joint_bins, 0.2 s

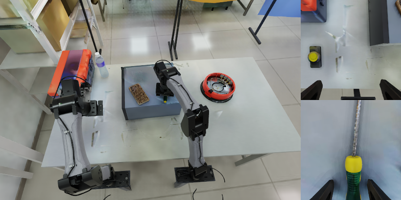R joints 20 119 120 -78 8 27, 427 -101 181, 24 -6 -97, -15 -99 2, 54. L joints 12 78 99 -85 6 10, 276 275 304, 44 0 -90, 1 -100 1, 92. Camera -106 10 956, 54 -2 -84, -6 -100 -1

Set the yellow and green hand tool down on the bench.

128 127 126 129 128 128 119 128 128 128 128 128 128 255
